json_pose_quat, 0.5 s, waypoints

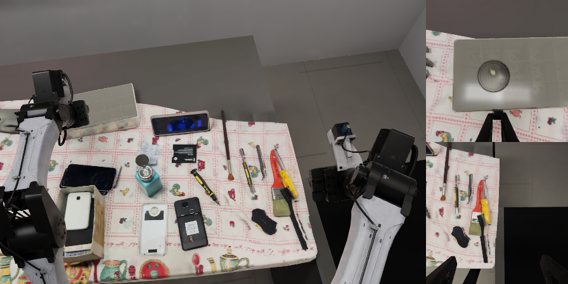R 253 -359 224, 48 0 -88, 0 -100 0, 94. L 582 236 110, 54 1 -84, 5 -100 2, 12. Camera -9 -51 958, 47 -8 -88, -16 -99 0
{"right": {"position": [0.253, -0.359, 0.224], "rotation": [0.002, -0.969, 0.001, -0.248], "gripper": 0.094}, "left": {"position": [0.582, 0.236, 0.110], "rotation": [0.002, 0.960, 0.028, 0.280], "gripper": 0.012}}

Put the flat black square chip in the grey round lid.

{"right": {"rotation": [0.002, -0.969, 0.001, -0.249]}, "left": {"position": [0.624, 0.238, 0.077], "rotation": [-0.007, 0.944, 0.012, 0.329], "gripper": 0.005}}
